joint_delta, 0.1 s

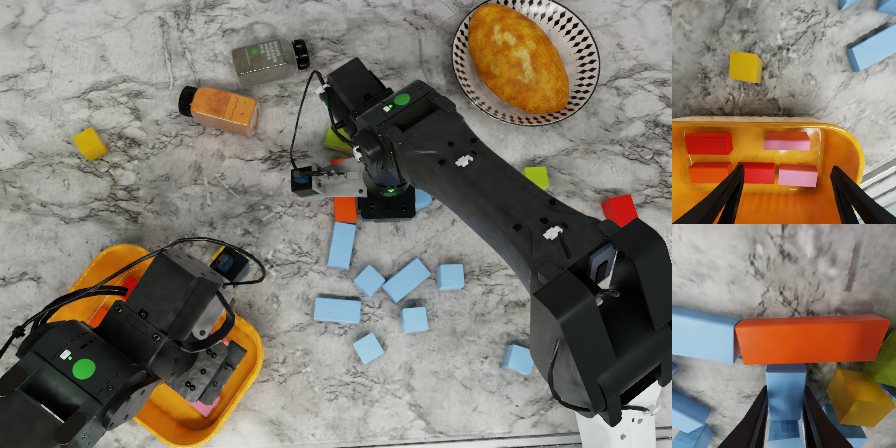R joints 31 129 103 -63 0 -57, 374 -74 21, 2 1 -100, 100 -3 2, 28. L joints -38 75 51 -54 1 0, 198 148 87, 16 -14 -98, -61 -79 1, 76. Camera 152 -3 749, 25 -1 -97, -6 -100 0

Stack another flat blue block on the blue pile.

R495454534425499495472 L503518568422500503501
